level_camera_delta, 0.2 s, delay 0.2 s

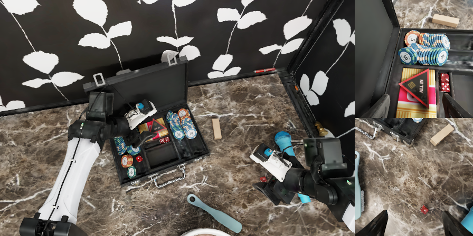R 238 655 178, -41 84 35, 63 -2 77, 76. L -96 706 355, 68 64 37, 44 4 -90, 73. Camera 766, 0 88 48, 100 0 0

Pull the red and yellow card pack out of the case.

R497500498497500502501 L500511501499499502499
